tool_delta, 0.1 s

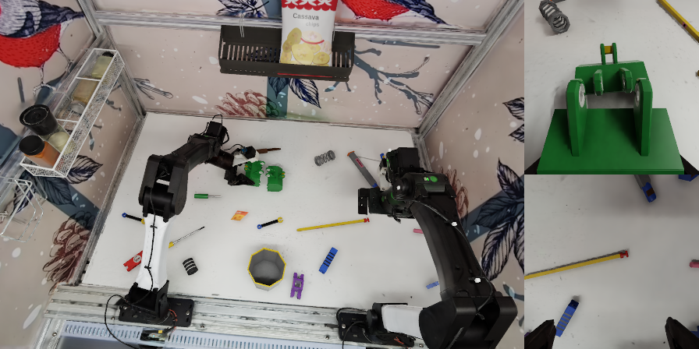R 330 741 353, 2 96 26, 100 0 -8, 89. L -23 884 553, 82 57 -9, -11 1 -99, 74. Camera 935, 1 85 53, 100 -1 0

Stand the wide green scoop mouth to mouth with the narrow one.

R500500500500500500500 L495508506498506499459
